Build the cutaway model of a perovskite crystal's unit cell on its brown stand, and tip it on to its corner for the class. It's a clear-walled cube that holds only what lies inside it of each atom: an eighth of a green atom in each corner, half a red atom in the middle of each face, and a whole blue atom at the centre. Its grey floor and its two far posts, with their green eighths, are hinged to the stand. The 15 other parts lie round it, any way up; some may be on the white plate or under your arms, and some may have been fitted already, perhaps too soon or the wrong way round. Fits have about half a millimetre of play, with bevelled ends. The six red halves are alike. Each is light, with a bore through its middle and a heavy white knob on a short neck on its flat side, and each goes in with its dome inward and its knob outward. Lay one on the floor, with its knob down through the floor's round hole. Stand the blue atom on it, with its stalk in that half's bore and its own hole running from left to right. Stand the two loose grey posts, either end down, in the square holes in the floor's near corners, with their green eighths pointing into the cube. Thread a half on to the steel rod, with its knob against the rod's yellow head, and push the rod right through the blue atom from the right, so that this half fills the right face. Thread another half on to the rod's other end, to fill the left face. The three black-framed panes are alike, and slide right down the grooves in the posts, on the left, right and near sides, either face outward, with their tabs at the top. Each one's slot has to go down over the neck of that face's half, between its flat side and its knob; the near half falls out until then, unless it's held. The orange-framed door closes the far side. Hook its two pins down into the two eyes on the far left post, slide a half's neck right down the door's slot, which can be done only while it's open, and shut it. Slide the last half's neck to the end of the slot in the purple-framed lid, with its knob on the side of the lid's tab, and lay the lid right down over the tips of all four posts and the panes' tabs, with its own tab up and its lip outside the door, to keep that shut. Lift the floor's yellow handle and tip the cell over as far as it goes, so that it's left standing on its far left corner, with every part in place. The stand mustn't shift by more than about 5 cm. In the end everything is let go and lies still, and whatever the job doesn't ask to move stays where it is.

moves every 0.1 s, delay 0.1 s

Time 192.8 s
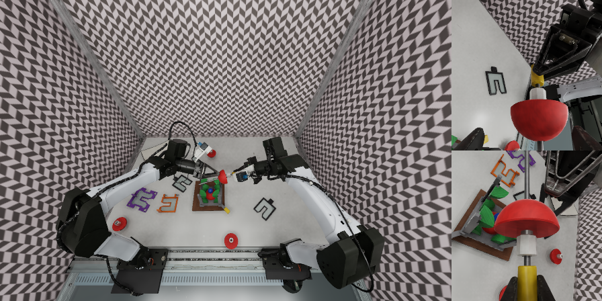C551 R509639331419556516473440575015 L492638331596528492519420444075

L498490493501502498500
L498490493501502498500
L498489494502502497500
L499490495502502498500
L499493497
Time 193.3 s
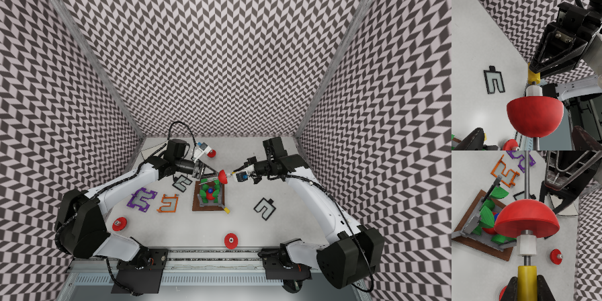C551 R509639331419556516473440575015 L492637329596527491518420443075

L500498499
hold
hold
hold
R512504497498501500490 L502506502497498503460
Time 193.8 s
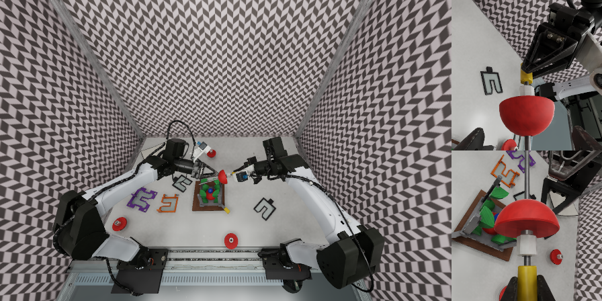C551 R509639331419556516473440575015 L492635329596526490516420442075

R524508494497503500490 L504510503493496506460
R536513491495506499490 L506514506490492511460
R541518487494507499490 L506520511487489516476
R531518486494504499490 L506522510487489516485
R526521489494504499490 L505528510484488519500
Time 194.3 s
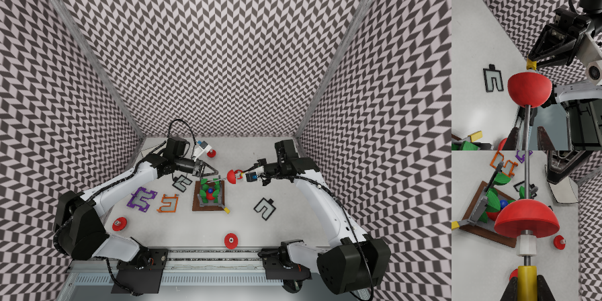C551 R520641330420557521481443580015 L492635330595532493523418447014

R524523492493505499490 L503534510482486522500
R523526495492506500490 L503534510481485525500
R522526500493507500490 L501533508481484527500
R517528503493506500490 L498531506482483528500
R515530506492505499490 L495530504482482530500
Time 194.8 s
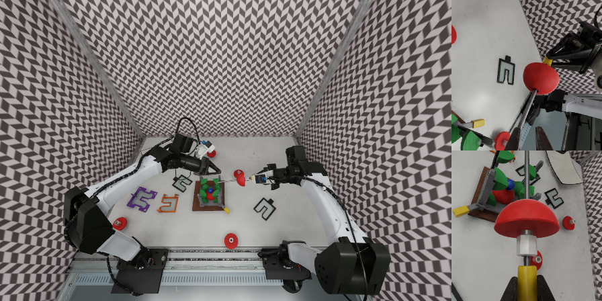C551 R530647330423559525489449585015 L494638332587550498546419464012

R514533510492505499490 L491530502484483530500
R514536513491506499490 L488529501485483531500
R515539511491506498490 L484530498486483531500
R516539511490507498490 L482530497487484531500
R517539509490508498490 L480530496489484531500
